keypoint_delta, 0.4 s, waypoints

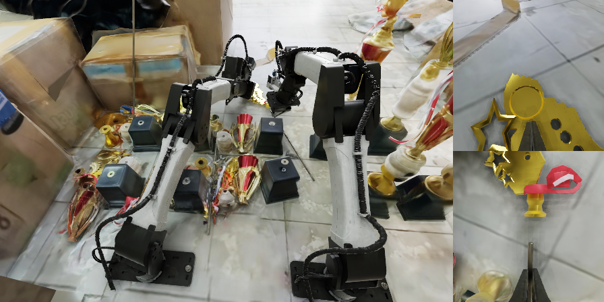R 156 523 595, -19 96 21, 95 13 27, 5. L 73 526 762, 46 53 71, 84 0 -54, 0. Camera 550, -3 78 63, 100 4 0

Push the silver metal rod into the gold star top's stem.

R500500502505501502496499499 L500514500499503498499503498
